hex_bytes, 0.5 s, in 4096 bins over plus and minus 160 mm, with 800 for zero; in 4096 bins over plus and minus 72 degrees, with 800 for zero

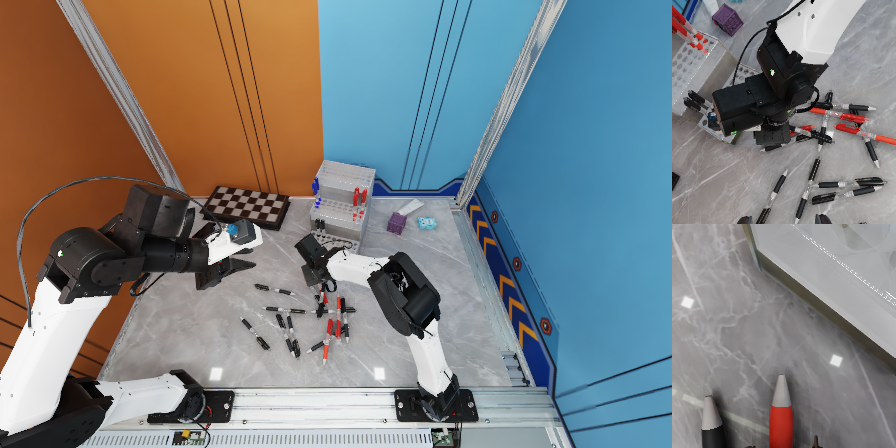R -65 846 503, -17 88 45, 93 -1 37, 24. L -170 473 314, 63 68 39, 26 29 -92, 28. Camera 878, 0 76 65, 100 0 0

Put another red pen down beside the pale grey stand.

7AC7FE880800800800BC4800800800800800800B47
